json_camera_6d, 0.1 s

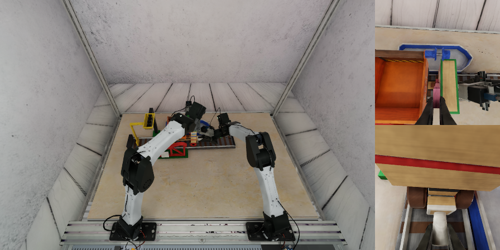R 91 90 1036, -81 34 47, -4 -84 53, 17. L 11 -6 879, 0 -5 100, 100 -6 -1, 8. Camera 880, -1 -66 -75
{"right": {"position": [0.091, 0.090, 1.036], "rotation": [-0.580, -0.417, -0.700, -0.039, -0.844, 0.534], "gripper": 0.017}, "left": {"position": [0.011, -0.006, 0.879], "rotation": [-0.059, -0.997, -0.047, 0.998, -0.059, -0.005], "gripper": 0.008}}

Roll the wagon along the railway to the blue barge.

{"right": {"position": [0.091, 0.090, 1.036], "rotation": [-0.579, -0.419, -0.700, -0.037, -0.844, 0.536], "gripper": 0.010}, "left": {"position": [0.011, -0.024, 0.890], "rotation": [-0.069, -0.995, -0.068, 0.998, -0.068, -0.010], "gripper": 0.006}}
